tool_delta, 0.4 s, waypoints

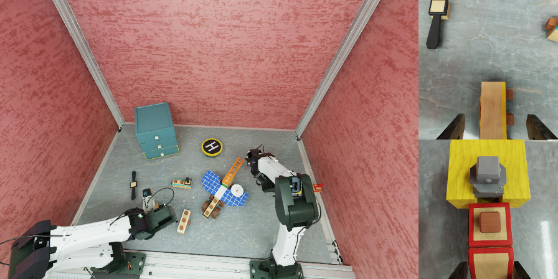R 321 833 397, 61 79 -2, -2 0 -100, 44. L -234 825 279, -16 77 62, 97 0 25, 61. Camera 896, 1 77 64, 100 -1 0

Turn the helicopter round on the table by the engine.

R502501500500501500499 L500500500500499500501
